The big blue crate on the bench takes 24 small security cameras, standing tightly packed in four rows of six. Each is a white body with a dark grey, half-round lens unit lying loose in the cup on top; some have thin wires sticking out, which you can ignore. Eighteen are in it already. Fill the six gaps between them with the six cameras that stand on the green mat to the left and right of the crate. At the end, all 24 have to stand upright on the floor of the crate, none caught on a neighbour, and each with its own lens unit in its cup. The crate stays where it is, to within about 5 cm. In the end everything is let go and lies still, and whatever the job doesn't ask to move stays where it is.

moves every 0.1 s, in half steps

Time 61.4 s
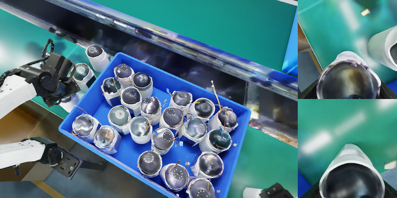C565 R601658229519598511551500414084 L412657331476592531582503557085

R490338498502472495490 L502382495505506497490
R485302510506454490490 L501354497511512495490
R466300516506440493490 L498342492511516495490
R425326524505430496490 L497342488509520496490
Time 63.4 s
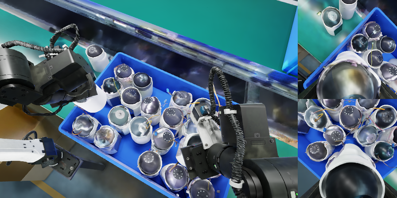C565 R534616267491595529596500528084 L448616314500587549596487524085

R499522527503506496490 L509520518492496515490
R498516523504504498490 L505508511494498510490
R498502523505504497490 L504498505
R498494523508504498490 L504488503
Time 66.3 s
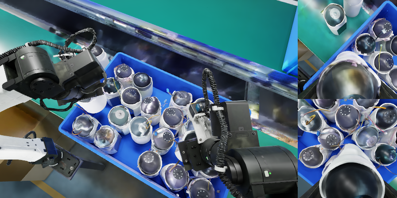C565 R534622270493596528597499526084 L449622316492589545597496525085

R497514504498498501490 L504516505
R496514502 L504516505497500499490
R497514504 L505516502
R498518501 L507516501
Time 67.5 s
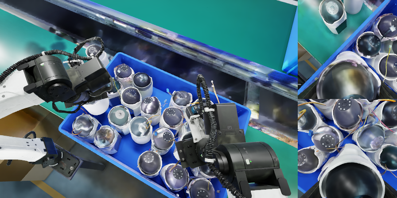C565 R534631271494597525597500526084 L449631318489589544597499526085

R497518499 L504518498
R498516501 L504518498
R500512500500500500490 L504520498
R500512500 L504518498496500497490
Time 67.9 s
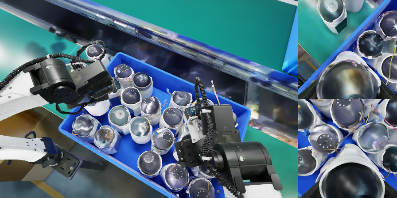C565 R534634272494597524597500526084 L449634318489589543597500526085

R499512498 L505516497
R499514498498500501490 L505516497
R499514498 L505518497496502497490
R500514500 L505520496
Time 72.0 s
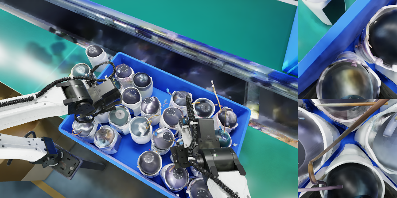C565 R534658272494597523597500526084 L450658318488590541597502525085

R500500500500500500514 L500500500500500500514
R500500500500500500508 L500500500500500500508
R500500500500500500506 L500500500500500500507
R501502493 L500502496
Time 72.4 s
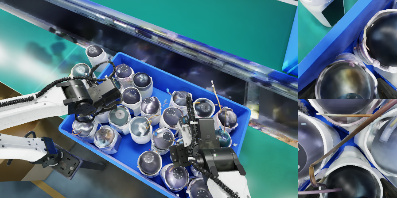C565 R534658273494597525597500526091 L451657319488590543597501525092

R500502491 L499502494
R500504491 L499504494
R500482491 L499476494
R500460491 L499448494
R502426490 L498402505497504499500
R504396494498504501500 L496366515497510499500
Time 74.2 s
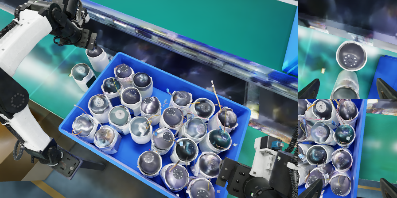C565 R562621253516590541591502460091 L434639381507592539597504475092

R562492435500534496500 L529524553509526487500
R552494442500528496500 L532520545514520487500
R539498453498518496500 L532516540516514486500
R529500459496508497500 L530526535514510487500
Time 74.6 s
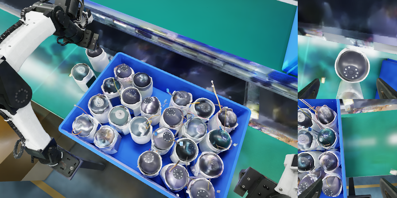C565 R571619246526588540583501444091 L435643386510590542595504469092

R513502472 L526520527510508489500
R500504482496496500500 L525510524507508488500
R492504488496494502500 L525502519507508488500
R491502491 L523504516506506488500
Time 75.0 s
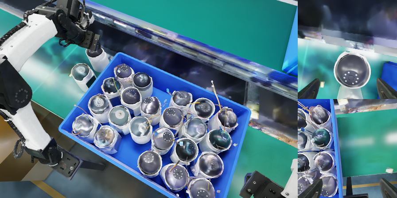C565 R574619244527588538582499443091 L435644387511589544595504468092

R491502491 L522506514504506489500
R491502491 L520506510502506490500
R492502493 L518506509500506491500
R495500494 L513506505499504494500
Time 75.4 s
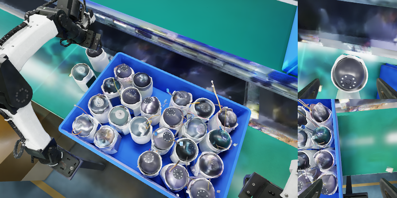C565 R573620243526589538583500444091 L437644388515588545594501466092

R496500497 L508504503
hold
hold
hold
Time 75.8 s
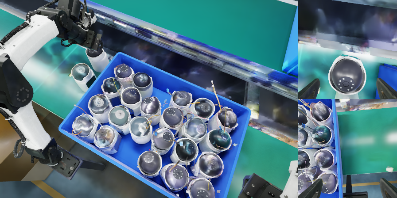C565 R572620242526589538583500444091 L438645389517588544594499465092

hold
L498504501
L496510502501500502500
L497516504
L496518502502498504500
L496522502
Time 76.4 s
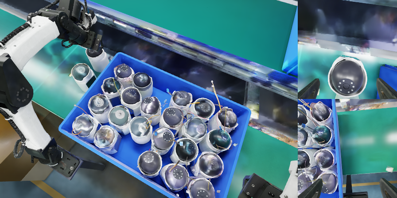C565 R572620242526589538583500444091 L438647389517588545594499465092

L496522502
L496522502
L496520502
L496522500
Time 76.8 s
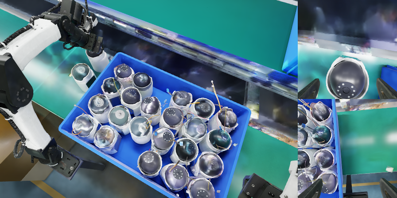C565 R572620242526589538583500444091 L438650389517588545594499465092

L496522500
L496522500
L496516502
L496516500
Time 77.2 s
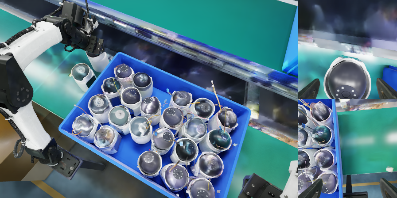C565 R572620242526589538583500444091 L438652389517588545594499465092

L495518498
L494522496
L494522496
L494518496
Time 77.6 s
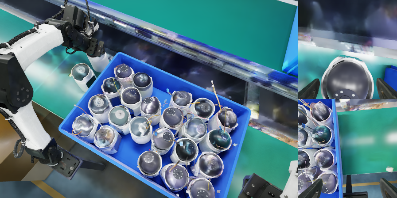C565 R572620242526589538583500444091 L438655388517588544594499465092

L494518496499498503500
L494518496
L495512498
L494512496
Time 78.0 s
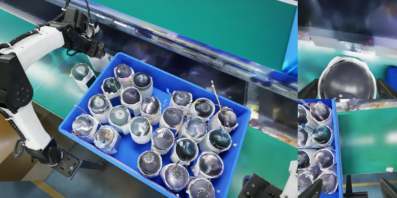C565 R572620242526589538583500444091 L438657388517588544594499465092

L495508498
L495504498
L495504498
L495504498
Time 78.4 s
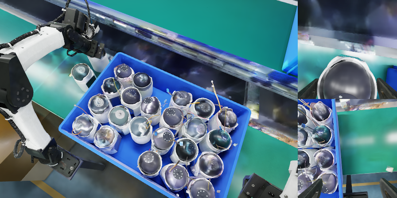C565 R572620242526589538583500444091 L438658388517588544594499465092

L495504498
L495502498
L496502500
L496500500
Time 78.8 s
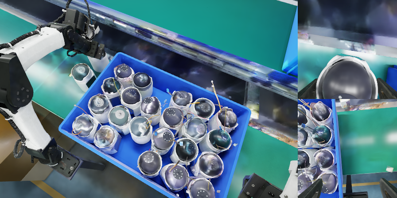C565 R572620242526589538583500444091 L438658388517588544594499465092

hold
hold
L498498501501500502474
L498498501500500500474
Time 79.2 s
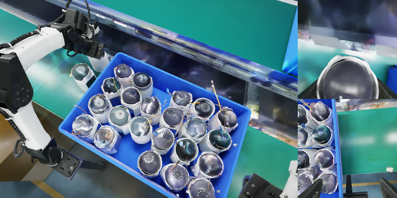C565 R572620242526589538583500444091 L438658388516588544594500465085

L498498501500500500482
L500498500500500500482
L500498500500500500482
L497470495
L496440486
L498384481503510501490
L500330476504520500490
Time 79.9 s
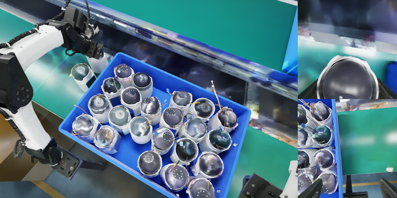C565 R572620242526589538583500444091 L437655386515590540593500464085

L518282478512534497490
L536260474517542494490
L574284447512552492490
L605324422504558494490
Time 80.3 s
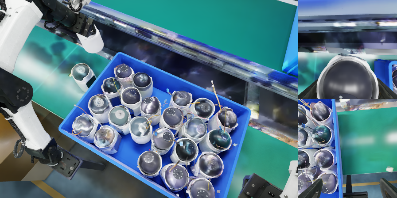C565 R572620242526589538583500444091 L440618387522584550587506451085

L639404392494564496490
L666460368486568498490
L670496351484568499490
L667488357495564494490
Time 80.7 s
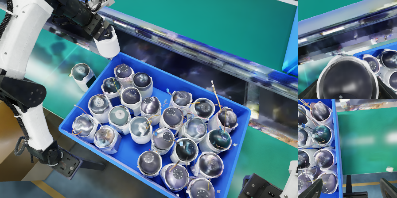C565 R572620242526589538583500444091 L460612373533587538570505429085

L661476368504560489490
L657462370508558485490
L658436376516554477490
L657432379517550474490
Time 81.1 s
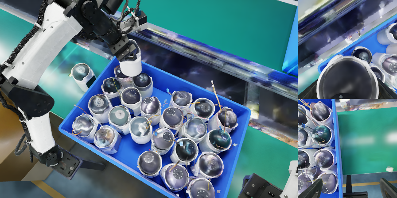C565 R572620242526589538583500444091 L487618352540589522544502410085

L645434391514542473490
L634438405512536474490
L612454429509522476490
L592478443503512483490
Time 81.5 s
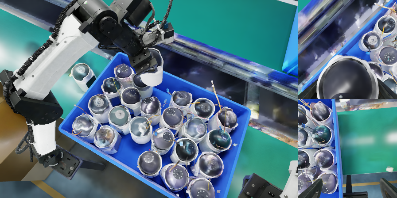C565 R572620242526589538583500444091 L505614338548586518527505404085

L562496464500504487490
L545500483501500488490
L532502498502500490490
L527502501502500490490
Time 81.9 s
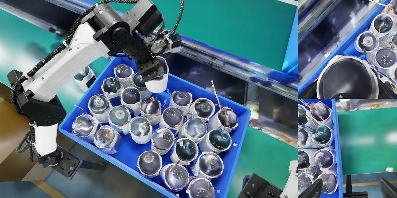C565 R572620242526589538583500444091 L509619335547587515526503404085

L528492498503500488490
L525488497503500488490
L522474494505500487490
L523466493504500485490
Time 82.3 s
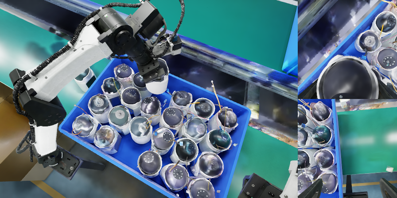C565 R572620242526589538583500444091 L509622336546588515526503404085

L521466492505500487490
L521466492505500487490
L520466491505502487490
L516470492504502489490
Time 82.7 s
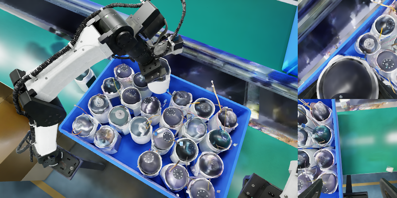C565 R572620242526589538583500444091 L511622335547587516527503404085

L510472493502502490490
L505474496503502492490
L501480497502502495490
L498484496
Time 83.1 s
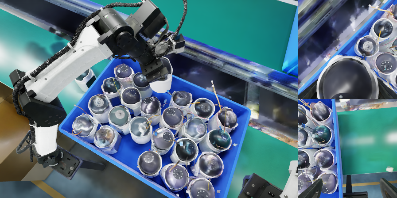C565 R572620242526589538583500444091 L512620335549585517527503404085

L498486496
L498490496
L498492496
L496492497
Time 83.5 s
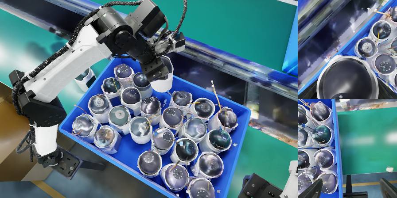C565 R572620242526589538583500444091 L513619335551585517527503404085

L496496495
L495500498
L495500498
L495500498
L495500498
L495500498
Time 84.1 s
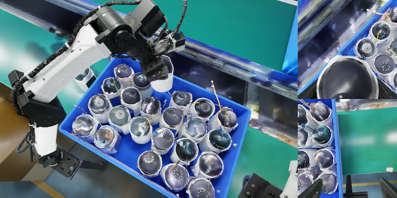C565 R572620242526589538583500444091 L513618335551584517526503404085

L495502498
L497504499
L497506499
L497506499
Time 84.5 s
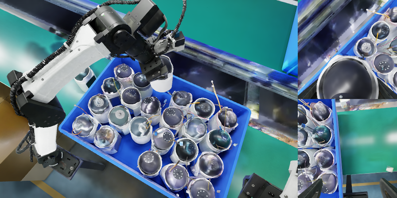C565 R572620242526589538583500444091 L512618335551584517526503404085

L500506500
L500504500
L500504500
L503510501
L504514500
L508520498
L511520499498500501490
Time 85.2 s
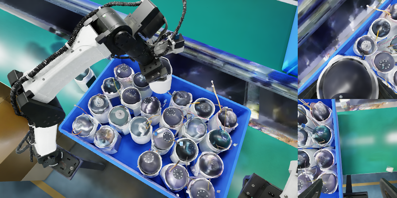C565 R572620242526589538583500444091 L512620334549586515526502404085

L512510501
L514502502
L514502502
L514502502
L514504502
L512504503
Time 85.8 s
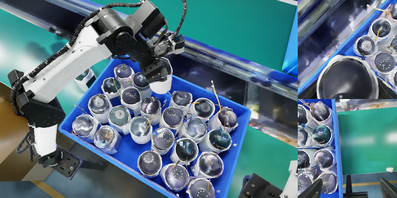C565 R572620242526589538583500444091 L512620335549586515526502403085

L512512501
L508516503
L506520504
L506514504
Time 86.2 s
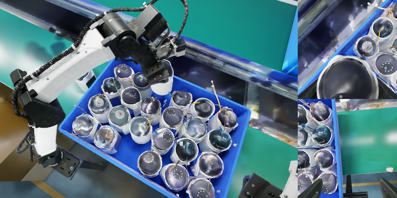C565 R572620242526589538583500444091 L513623335549586515526502403085

L506510504500498500490
L506508504
L504512505
L504518505
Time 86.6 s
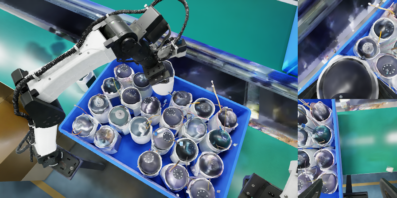C565 R572620242526589538583500444091 L514625335550586515525502403085

L504522503
L504514505
L503510505500498500490
L502510504
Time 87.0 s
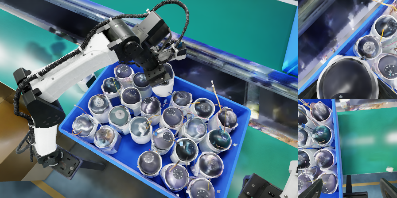C565 R572620243526589538583500444091 L515628335549586514525502403085

L502516504
L503520505499498503490
L503516505
L503512505
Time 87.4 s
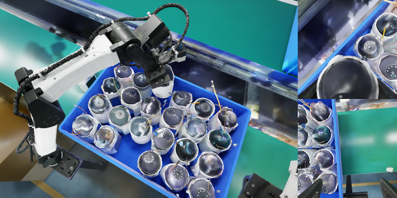C565 R572620243526589538583500444091 L515630335548587514525501403085

L501520506
L501524506
L501520506501498502490
L501514506
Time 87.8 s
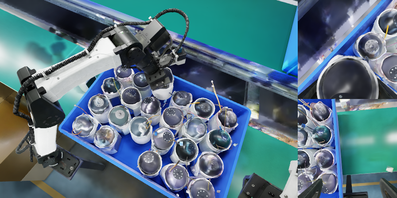C565 R572620243526589538583500444091 L515634335547587513525501403085

L501512506500496500490
L501518506
L501518506501496502490
L499518507
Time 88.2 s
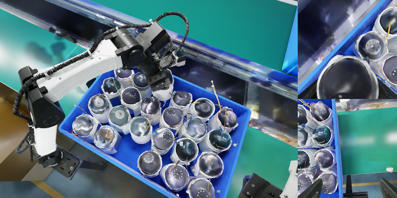C565 R572620243526589538583500444091 L516637335547587512525500403085

L499518507
L499516507501498502490
L499514507
L499514507
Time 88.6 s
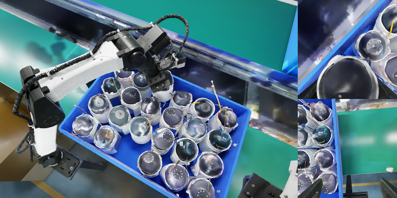C565 R572620243526589538583500444091 L516639335547588512525500403085

L499520507501496502490
L499522507
L499518507
L499520507502496504490
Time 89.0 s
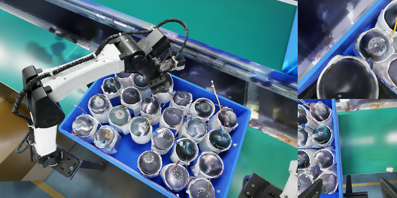C565 R572620243526589538583500444091 L516643335546588511525499403085

L498518505
L499518507
L498524505
L498524505
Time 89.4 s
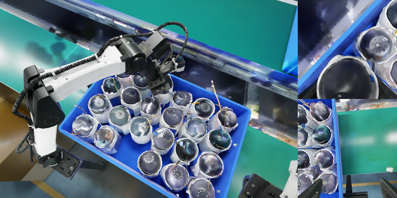C565 R572620243526589538583500444091 L516645335546588511525499403085

L498522505
L498520505502496504490
L498520505
L498518505
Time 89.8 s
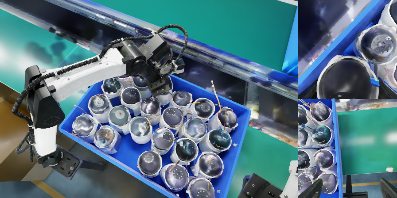C565 R572620243526589538583500444091 L516647335546588511525500403085

L496522506
L496524506
L496526506
L498524505
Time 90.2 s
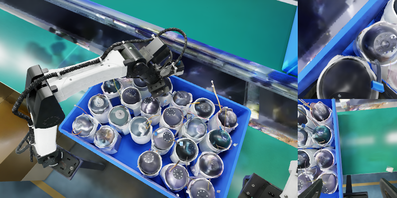C565 R572620243526589538583500444091 L516650335545588511525500403085

L496524506
L496524506
L496524506
L498522505
